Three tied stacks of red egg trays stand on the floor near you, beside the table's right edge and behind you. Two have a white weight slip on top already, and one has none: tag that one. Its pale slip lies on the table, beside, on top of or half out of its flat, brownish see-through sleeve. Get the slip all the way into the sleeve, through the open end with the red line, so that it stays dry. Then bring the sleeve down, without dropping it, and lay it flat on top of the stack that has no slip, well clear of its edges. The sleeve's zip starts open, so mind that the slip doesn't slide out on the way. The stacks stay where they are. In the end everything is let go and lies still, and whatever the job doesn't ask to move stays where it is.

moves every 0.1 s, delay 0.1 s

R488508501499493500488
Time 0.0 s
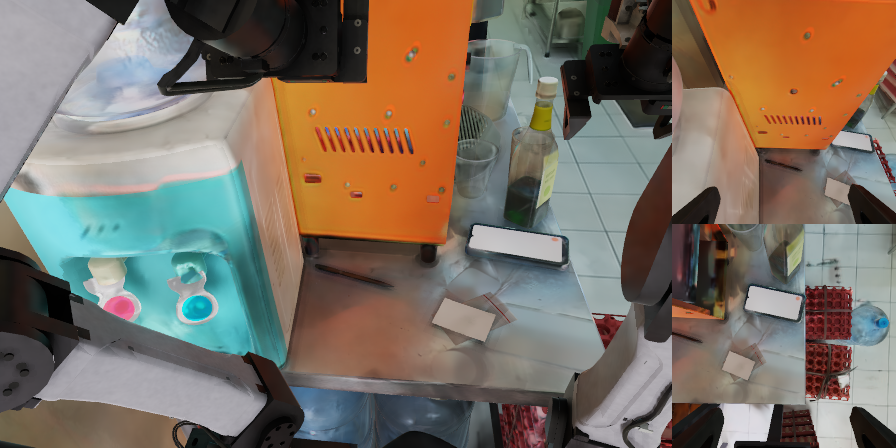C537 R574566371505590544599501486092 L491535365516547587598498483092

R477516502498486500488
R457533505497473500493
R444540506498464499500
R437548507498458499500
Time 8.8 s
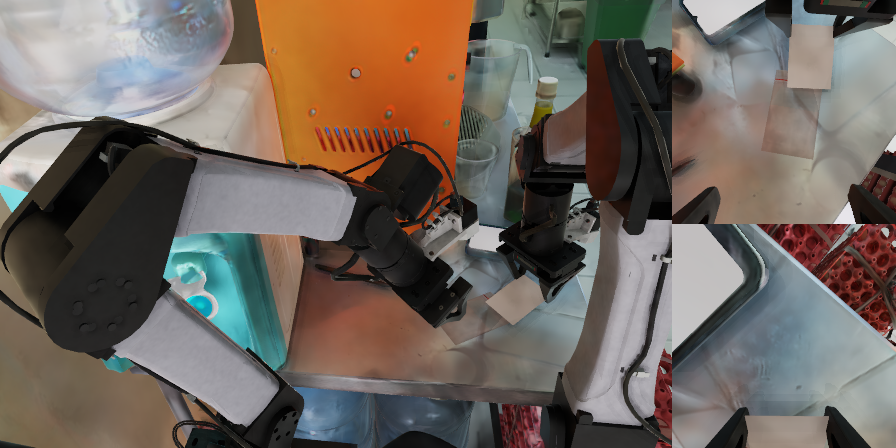C537 R569636382510599505545500411055 L528624366548583527551498414092

R527494509499529495500 L521525509506514493500
R518491503499519496500 L518506509507510492500
R513490499499511496500 L515498507505507493500
R510489497498506496500 L510495504504505495500
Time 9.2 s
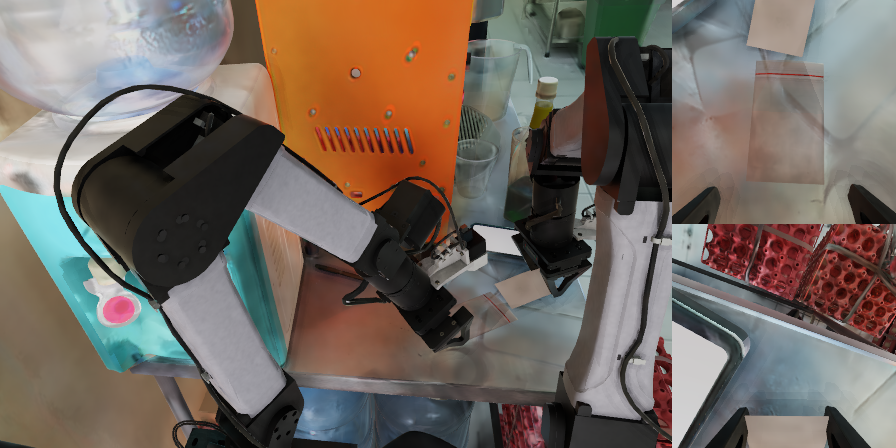C537 R575638386513599503520500402055 L532634368552582524542500409092

R509489497498504496500 L506497501502504496500
R509489497498502497500 L504499500501504497500
R509490498498502497500 L503500499500504498500
R508491498499501497500 L502500499499503499500
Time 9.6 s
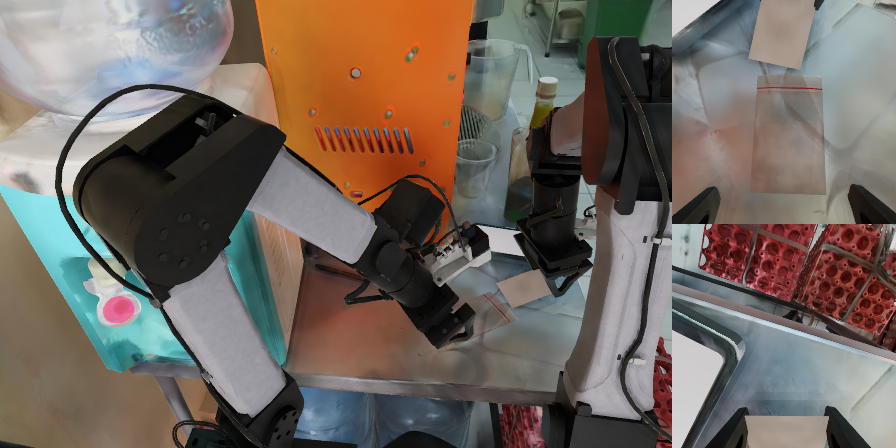C537 R575637386514599502517499401055 L533633369555580525541501409092

R505494498 L502500498
R503496498
R501497499
R501497501
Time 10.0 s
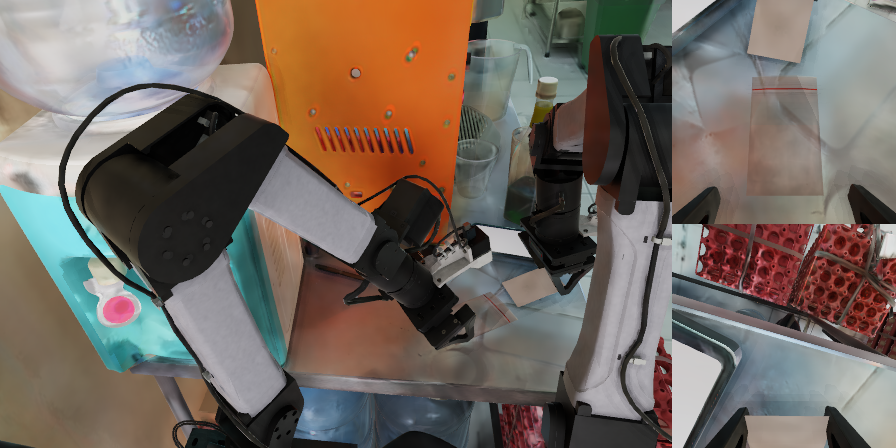C537 R577636385516599500516497401055 L533633368556580523538500408092

R500497502
R500497502
R500497502
R500498502
R500498502
R500498502
R500498502
R500498502
R500498502
R500499502
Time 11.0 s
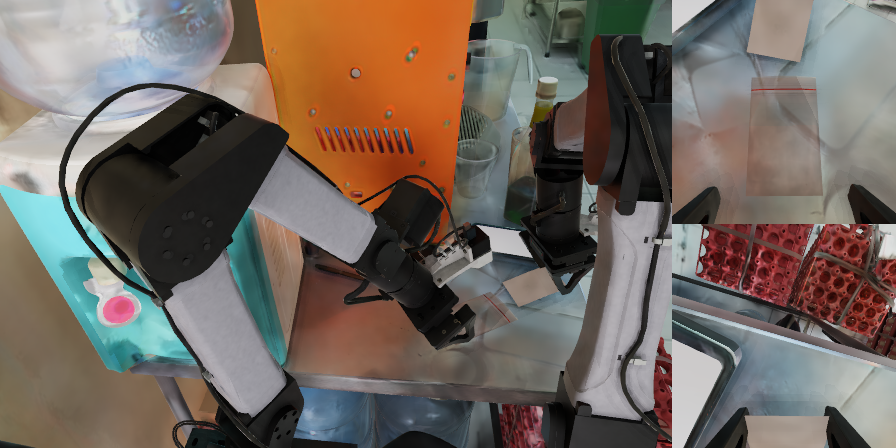C537 R577635385517599500516497401055 L534633368556579523538500407092

hold
hold
hold
L502502501
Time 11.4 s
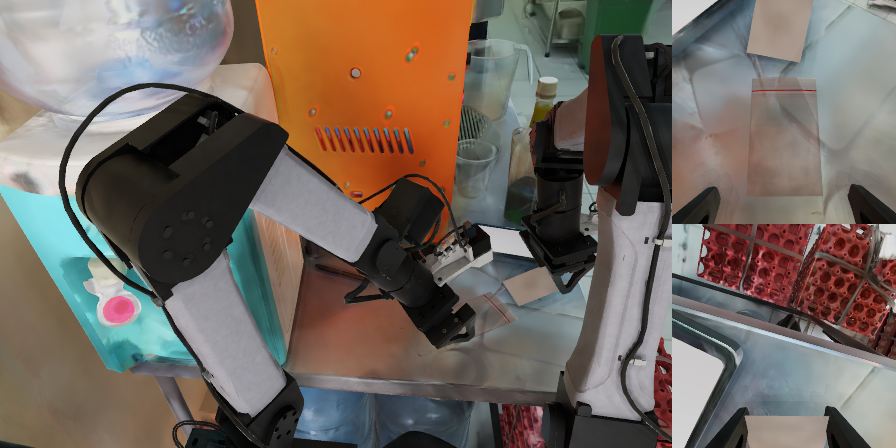C537 R577635385517599500516497401055 L534633369556580523538500407092

L504503502
L504505502
L503505503
L503505503502499498500
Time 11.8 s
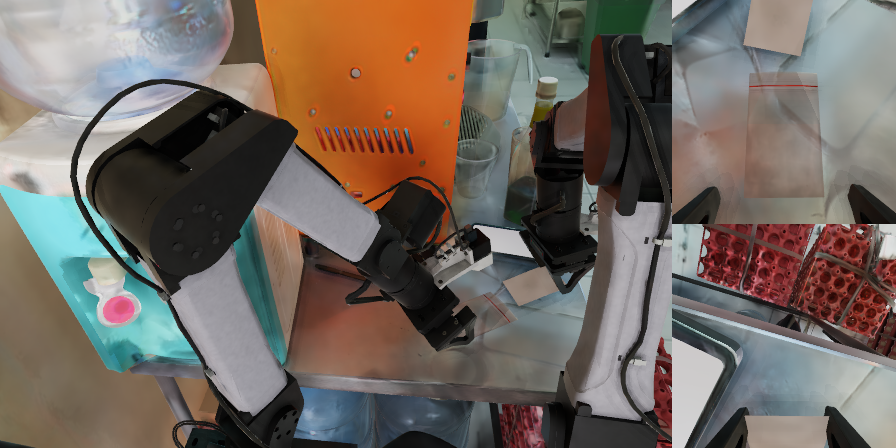C537 R577635385517599500516497401055 L533635368555581521538499407092

L504506504503499497500
L503508503503499498500
L501511501
L499512499502499499495
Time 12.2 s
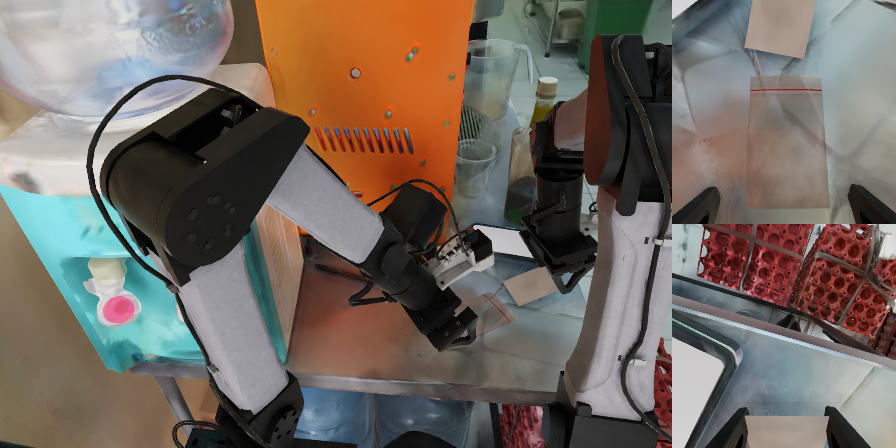C537 R577635385517599500516497401055 L535636370556580522538499407092

L497513499501499499495
L497511499501498499495
L497510499501499499495
L497507498501499499495
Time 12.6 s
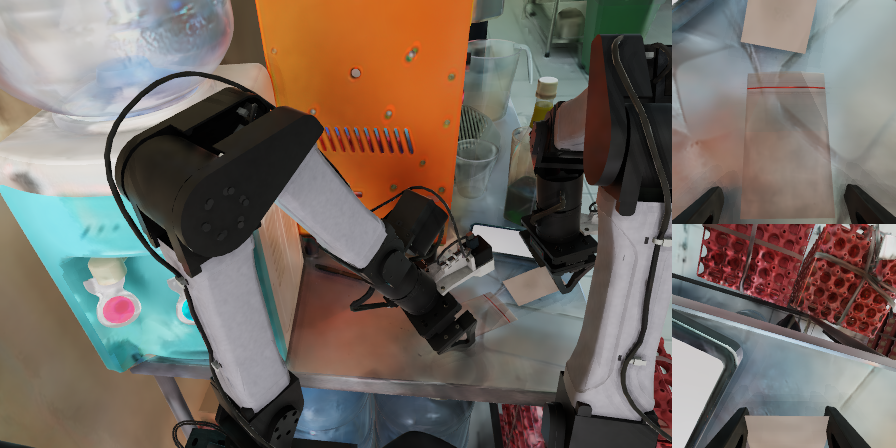C537 R577635385517599500516497401055 L535639370556580522538499407086

L497506498501499499495
L497505497501499500495
L496506497501499500495
L496506497500499500495
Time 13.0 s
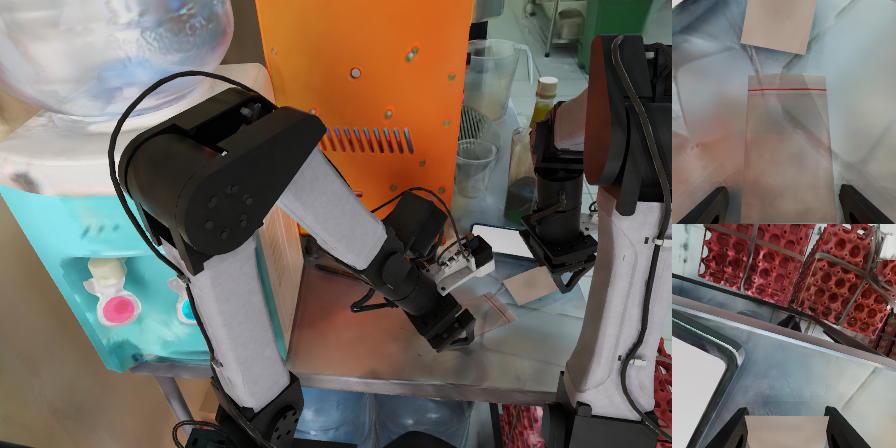C537 R577635385517599500515498401055 L535639370556580523538500407079

L496505498500499500495
L497503499500499500495
L497503498499499501495
L497503498499499501495
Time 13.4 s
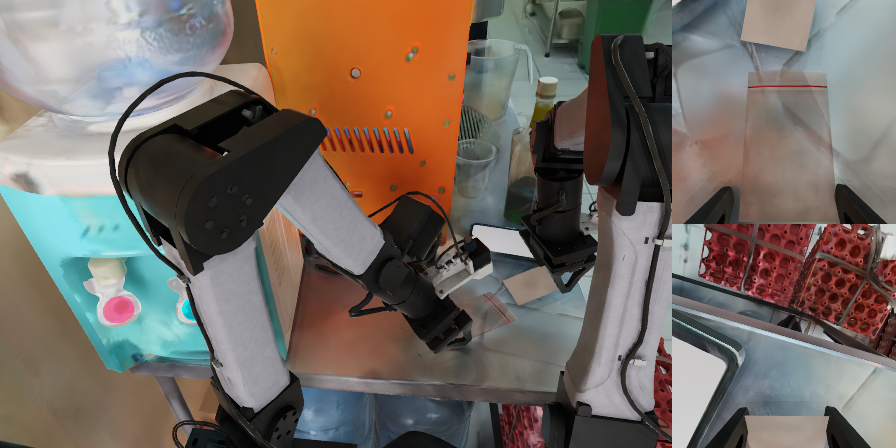C537 R577635385517599500515498401055 L535639370557579524538501408072

L498503497499499501495
L498503497499500501495
L498503497498500501495
L498503497498500502495
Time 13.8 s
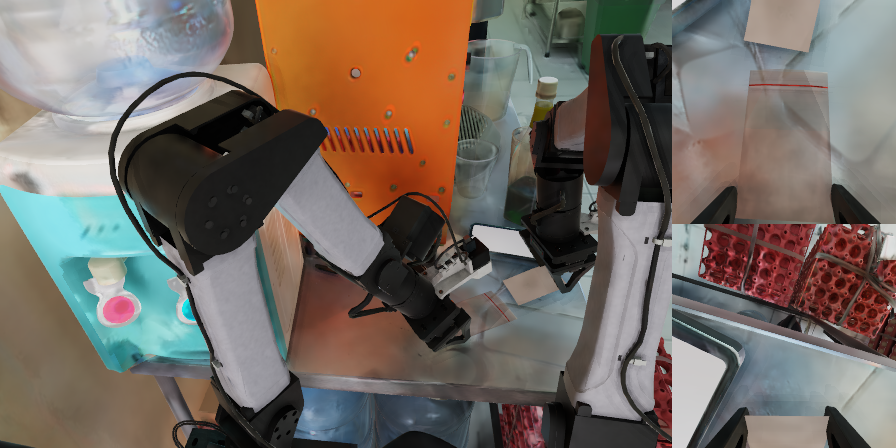C537 R577635385517599500515498401055 L535639370557578525539501408066

L498503497498500501495
L498503497498500501508
L498503497
L498503497
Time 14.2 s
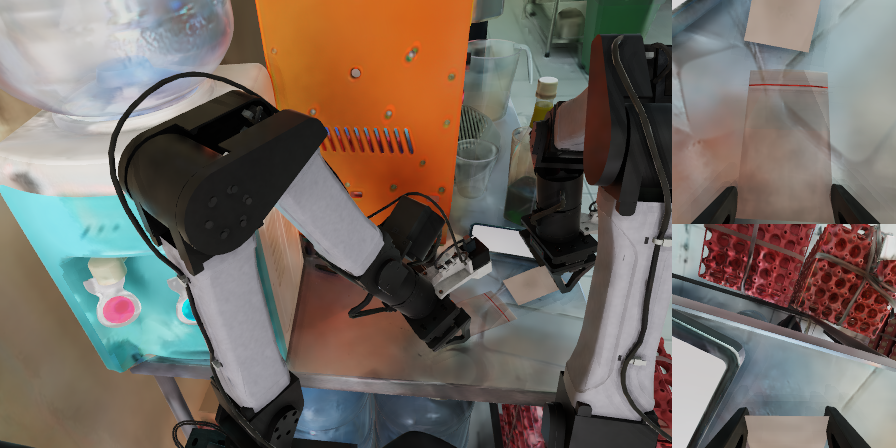C537 R577635385517599500515498401055 L535639370557578525539501408066

L498503497
L498503497
L498502497
L499502498
L499502498
L499502498
L499502498
L499502498
L499502498
L499502498
L499502498
L499502498
R500500499499501498500 L499501499
R500501498499502495500 L500501500499500502500
R501506496499502491500
R503510494499503487500
R502515493499503488500
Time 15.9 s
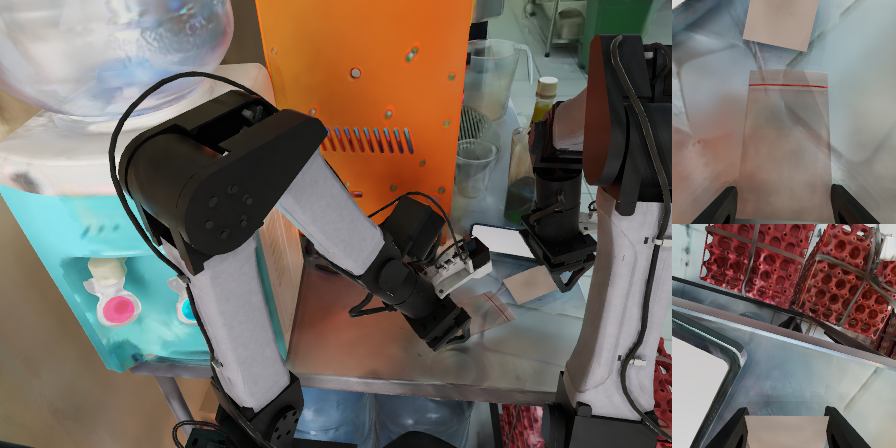C537 R578635386518598501514498401055 L535639370557579525539501408066

R503517491498503491500
R504513493498503493500
R504511493498502494500
R503510492497501495500
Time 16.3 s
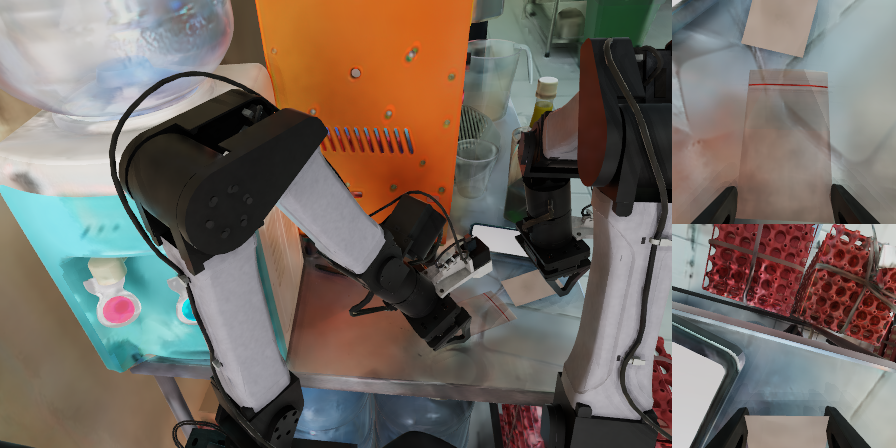C537 R577637386525597502513499401055 L535639370556579524539500408066

R502511490496501496500
R501510490496501496500
R501510490495501496500
R500509491496500497500
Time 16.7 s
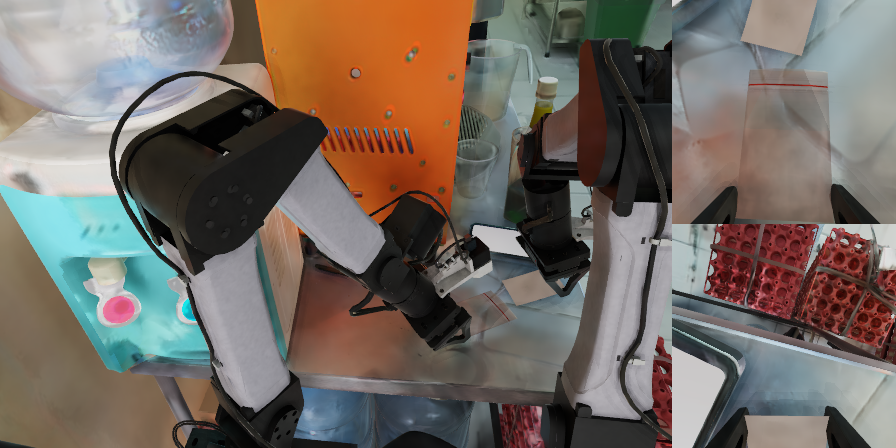C537 R578638386526596502512499401055 L535639370556579524539500408066

R501506494497500498500
R501503496
hold
hold
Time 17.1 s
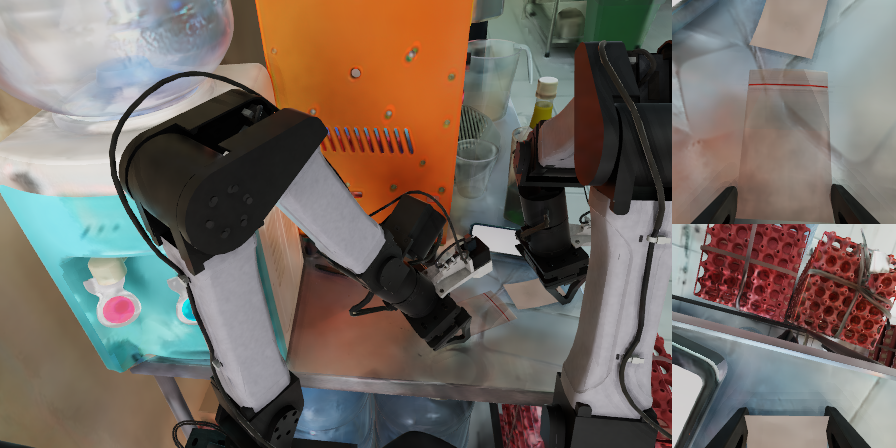C537 R578640384529596499512496401055 L535639370556579524539500408066

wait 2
R497500501500501501500
R494500501500502501500
R491500500
R489500498
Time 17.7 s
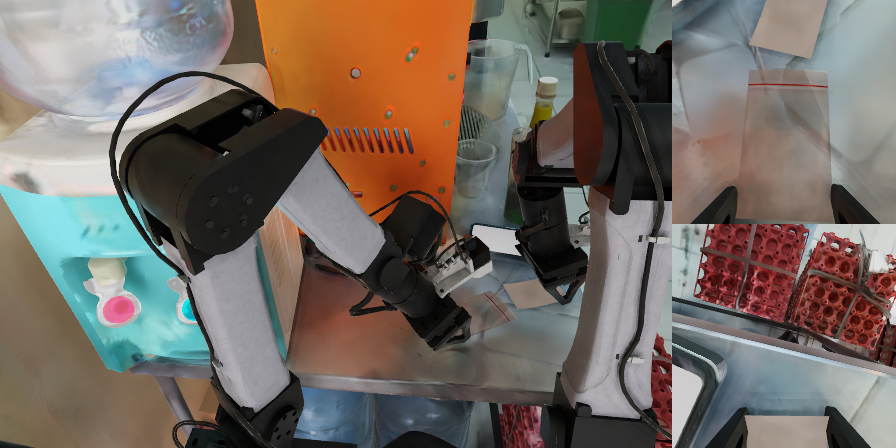C537 R578640384529596499511496401055 L535639370556579524539500408066

R489500495500500501500
R491500491500499502500
R492500488500497502500
R490500486500495503500
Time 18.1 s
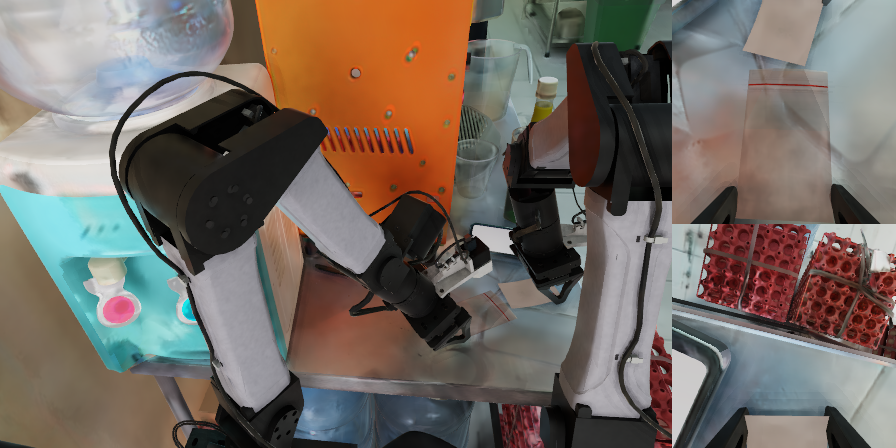C537 R576640384531595501510498401055 L535639370556579524539500408066

R486500486499491503500
R483499488499487504500
R479499491498485504500
R476499494498483505500
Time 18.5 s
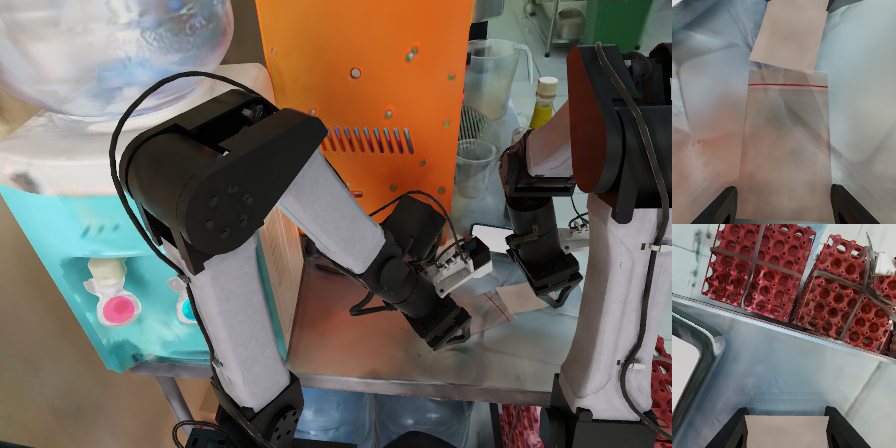C537 R574640382532595505515500401055 L535639370556579524539500408066

R472499496498483506500
R471500496498484507500
R476500496498488507500
R478500495497491510500
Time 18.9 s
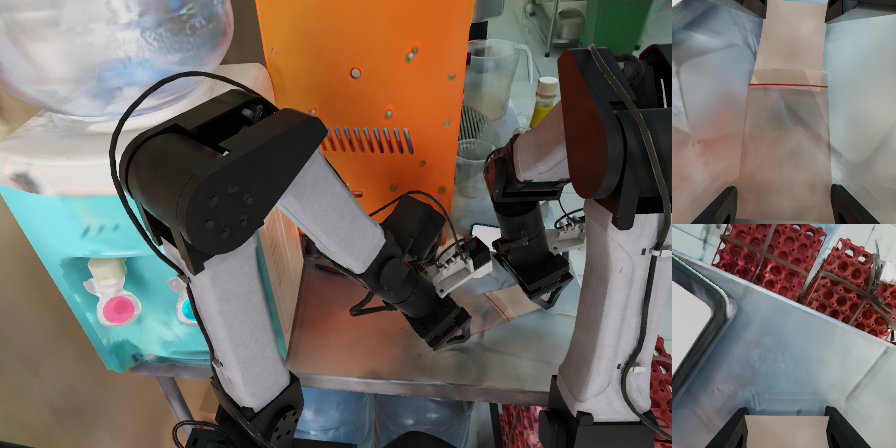C537 R570640382533594507527498404055 L535639370556579524539500408066

R478500493497493512500
R477500492496494513500
R475500491496494513500
R474500490496494512500
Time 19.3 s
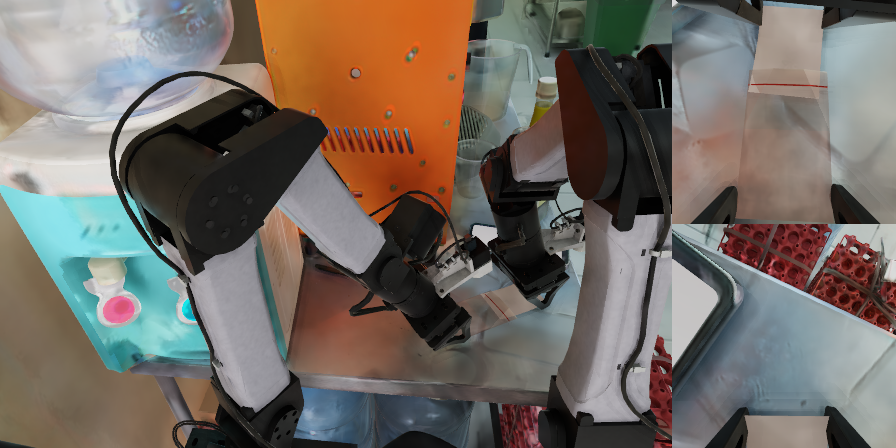C537 R568640382531595508528499404055 L535639370556579524539500408066

R472500489496494511500
R474500487496495510500
R479500487496496509500
R483500487496497509500
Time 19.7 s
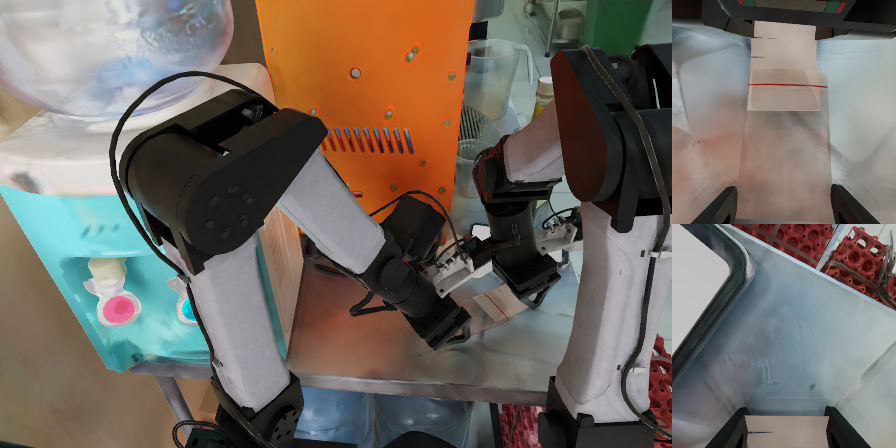C537 R565640382529595509531500405055 L535639370556579524539500408066

R485500487496497508500
R485500487496497508500
R485500487496497508500
R485500487496498508500
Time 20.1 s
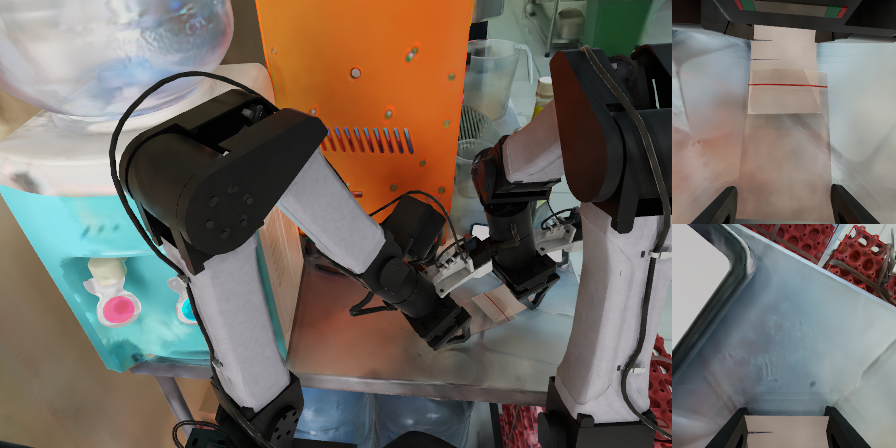C537 R564640382528596509532500405055 L535639370556579524540500408066

R487500489496498507500
R491500491497499506500
R496499494498499504500
R498499495
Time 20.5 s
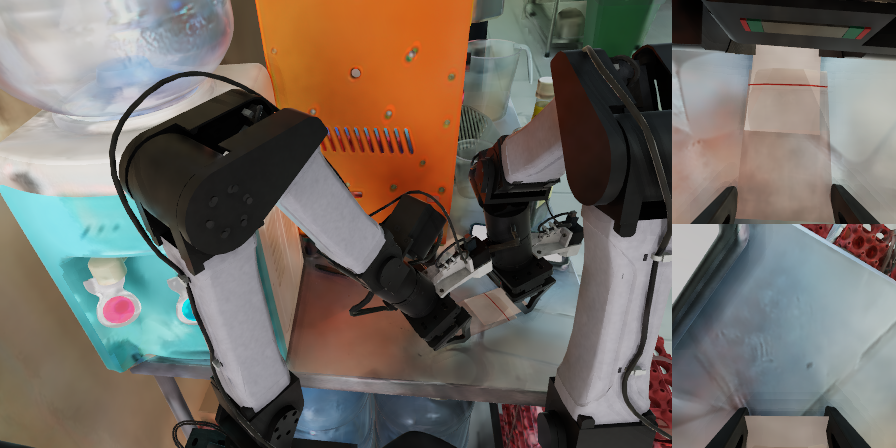C537 R561640380523597508533500406055 L535639370556579524540500408066

R500499497
R502499499
R502499500
R502499500
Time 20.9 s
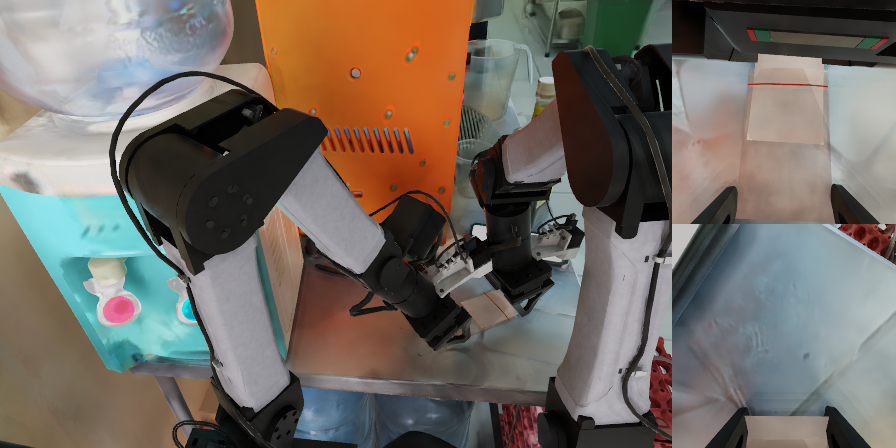C537 R560640379520598507533500406055 L535639370556579524540500408066

R502499500
R502499500
hold
hold
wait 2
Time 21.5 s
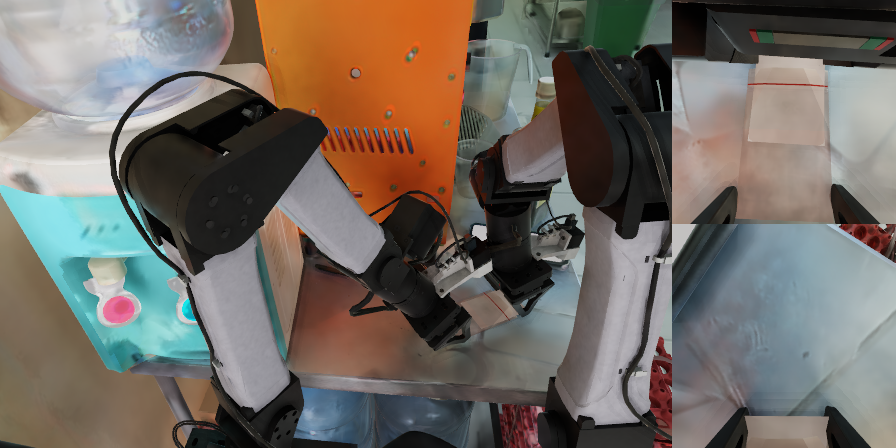C537 R560640379520598506534499406055 L535639370556579524540500408066

hold
R501499501500501499537 L500499500500500500521
R501499501500501499537 L500497500500500500521
R500499503501500500521 L499496502501499500513
R500499504 L498496504
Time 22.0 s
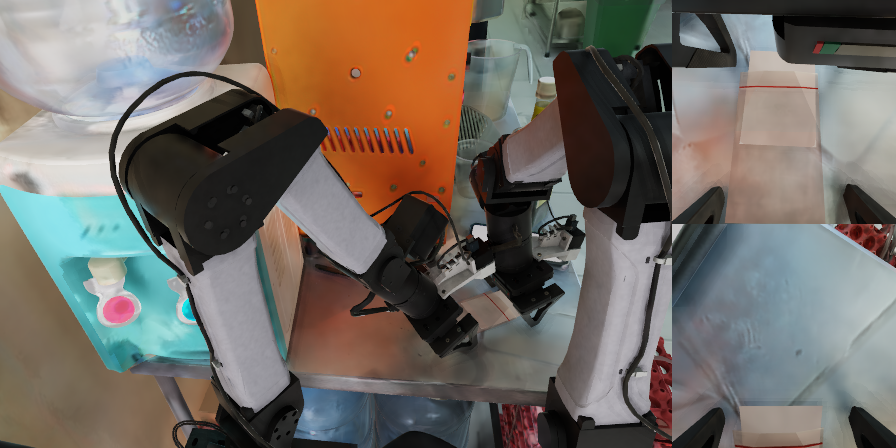C537 R560640378520598505534498406091 L536639369557579522538499408086

R500495504 L492482502
R499491504 L487469500
R497488503 L477452496
R496485503 L473437498505497498500
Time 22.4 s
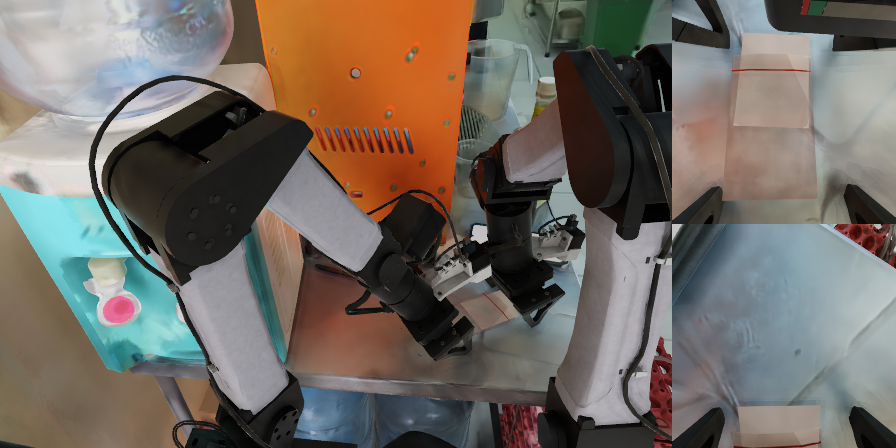C537 R560640377520598504534497406092 L532638365553583518539496408086

R490483502 L472427501508495495500
R485481502503500499500 L470425500509495496500
R475483500504500498500 L464432496509493497500
R470485497505501496500 L459438493508492499500
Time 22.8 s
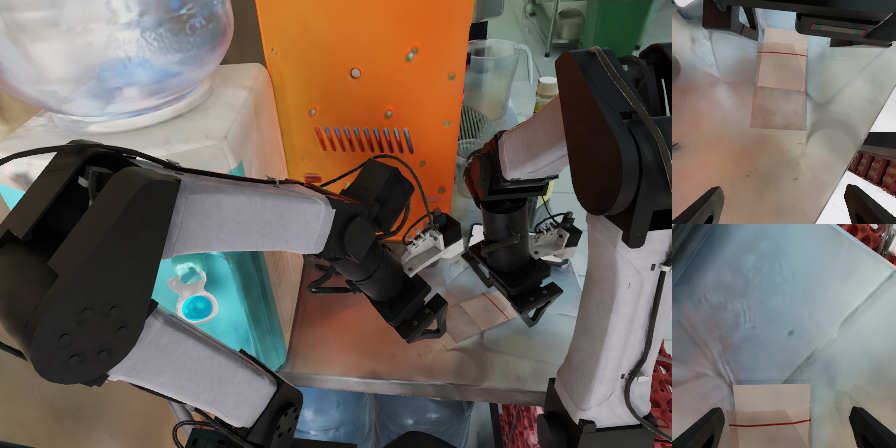C537 R558637376520598504536496407092 L522624362551584521546494411086

R468488495505502495500 L457445491508490499500
R471491492505504495500 L456450492508489500500
R481494492504506495500 L465459495509492500500
R489496493503506495500 L473466498510494500500
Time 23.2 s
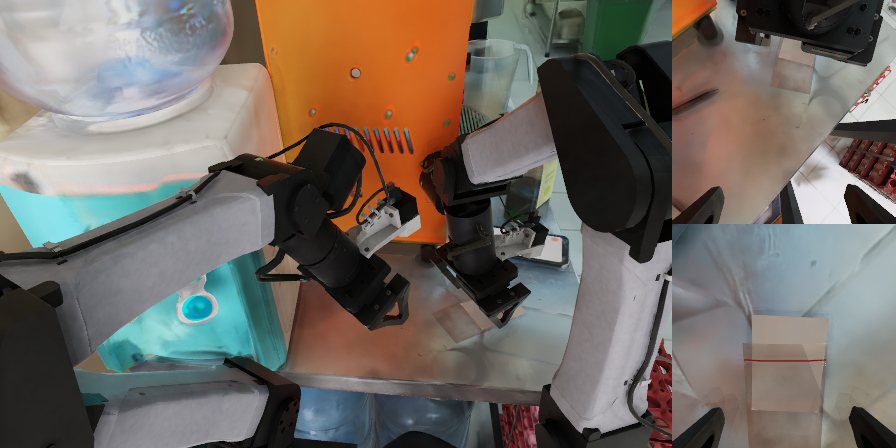C537 R544635373521598507541498409092 L505610356545585525559493419086

R497496497503506495500 L487473504511499499500
R502496499503505496500 L496476510513501498500
R505496501502505496500 L502475515515502496500
R505496501502504497500 L505474519517502495500
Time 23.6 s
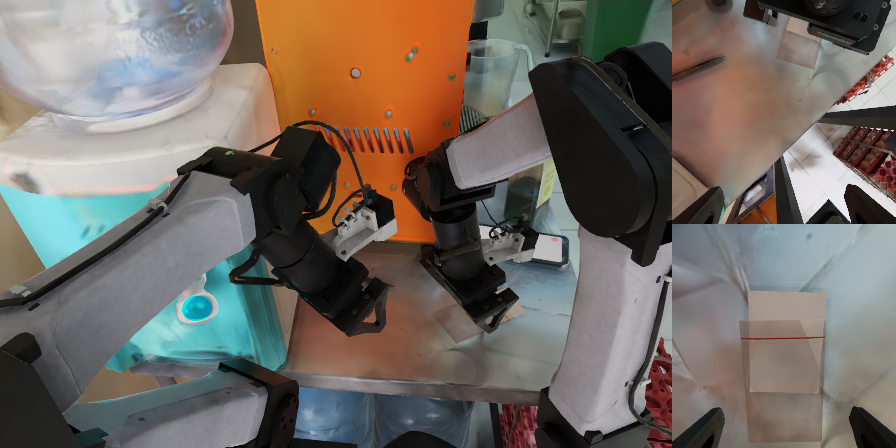C537 R542635372522597508539498408092 L499609351541588523563491423086

R505496502502503497500 L506473521518502495500
R504496502502503497500 L507473522518502495500
R503496503502502497500 L506475521517502495500
R502497502502502498500 L506482519513501496500
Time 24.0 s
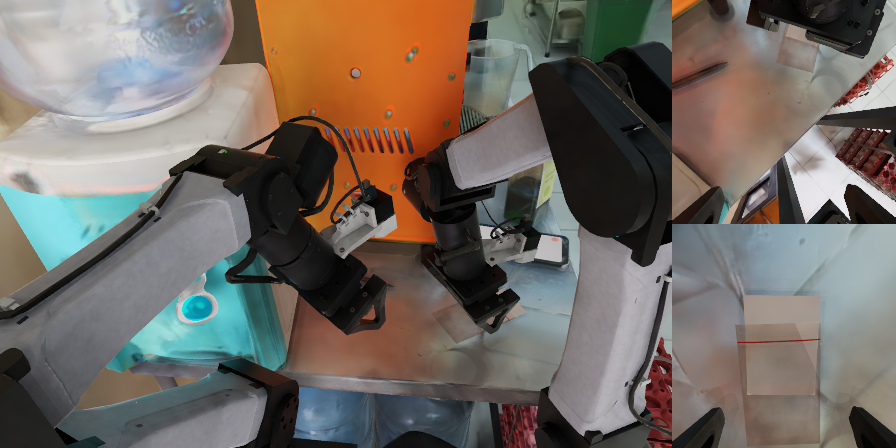C537 R542634371524597507538498407092 L499607351542587525562493422086

R501497503 L504489515510500497500
R499498503 L504493512507500498500
R499498502 L502495508504500499500
R498498502 L501497505
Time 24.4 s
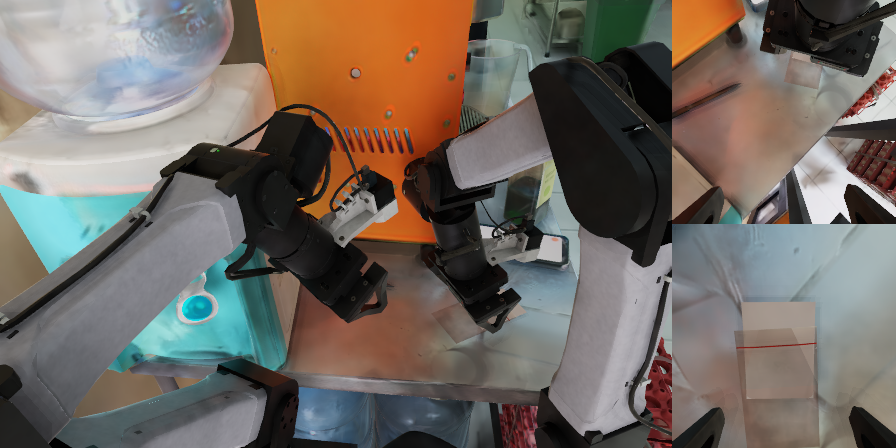C537 R543634371526596508536498407092 L500603355545583533561499421086

R499498502 L500499502
R499499502
R499499502
R499499502
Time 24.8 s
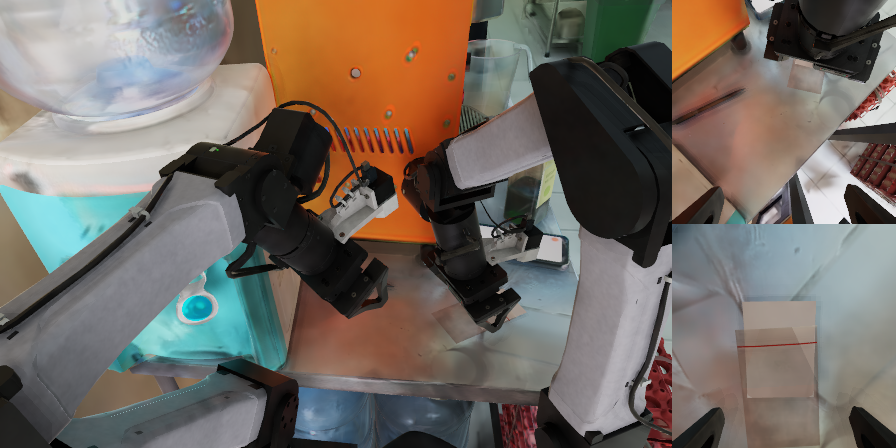C537 R543634371526596508536498407092 L501602356545582535561500420086

hold
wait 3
R498502501500497500500
R496503502500494500500
R496505502500494500500
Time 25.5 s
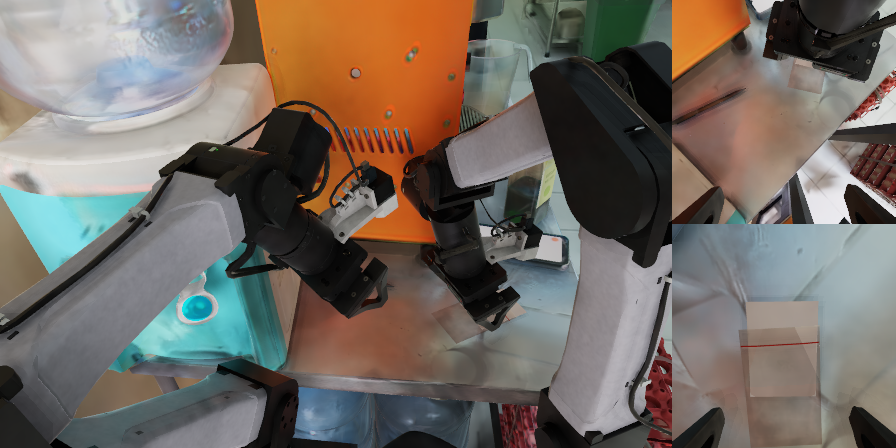C537 R543634372526596509536499407092 L501602356545582535561500421086

R497508502500495501500
R498511502500496501500
R499515502500497501500
R499518502
